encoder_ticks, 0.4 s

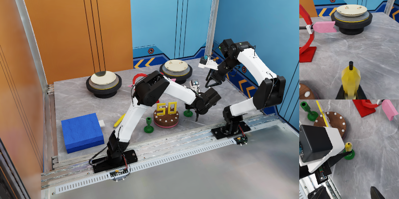R joints 0 49 64 -83 -30 -52, 151 -222 223, 31 49 -81, 84 -54 0, 60. L joints -86 121 84 -18 -65 -53, 187 -155 119, 92 -18 -35, -19 -98 0, 16. Camera -760 404 920, 75 -26 -60, -33 -94 0
2048,2600,2773,1105,1712,1459,60,1066,3421,3006,1838,1314,1449,16

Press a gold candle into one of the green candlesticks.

2048,2600,2773,1105,1712,1459,60,1065,3424,3014,1824,1318,1441,32
